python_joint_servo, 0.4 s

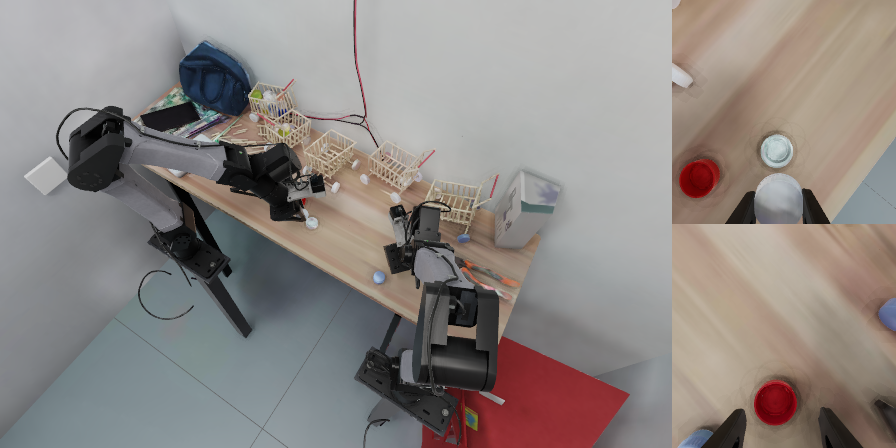R joints 25 81 36 -17 -7 -23, 266 -158 44, 36 31 -88, 74 -67 6, 51. L joints -41 74 38 -24 5 7, 220 108 71, 31 -38 -87, -76 -65 1, 32. Camera -186 -247 907, 44 27 -86, 53 -85 0
right.servo_j([0.432, 1.411, 0.635, -0.304, -0.124, -0.394])
right.gripper.move(0.051)
left.servo_j([-0.712, 1.297, 0.658, -0.412, 0.092, 0.128])
left.gripper.move(0.032)

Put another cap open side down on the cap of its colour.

right.servo_j([0.420, 1.421, 0.645, -0.256, -0.174, -0.418])
right.gripper.move(0.053)
left.servo_j([-0.771, 1.364, 0.686, -0.423, -0.013, -0.060])
left.gripper.move(0.021)
